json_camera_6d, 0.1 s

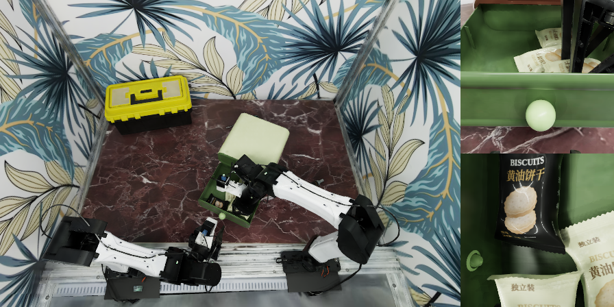R 27 185 871, -39 55 74, 40 -62 67, 36. L -50 246 839, 40 -55 73, 91 36 -22, 44. Camera 962, 1 -51 -86
{"right": {"position": [0.027, 0.185, 0.871], "rotation": [-0.831, -0.556, -0.024, 0.398, -0.624, 0.673], "gripper": 0.036}, "left": {"position": [-0.050, 0.246, 0.839], "rotation": [0.145, -0.752, -0.643, 0.905, 0.363, -0.221], "gripper": 0.044}}

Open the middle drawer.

{"right": {"position": [0.031, 0.193, 0.872], "rotation": [-0.837, -0.547, 0.024, 0.415, -0.605, 0.680], "gripper": 0.034}, "left": {"position": [-0.050, 0.246, 0.840], "rotation": [0.170, -0.743, -0.647, 0.900, 0.384, -0.205], "gripper": 0.043}}
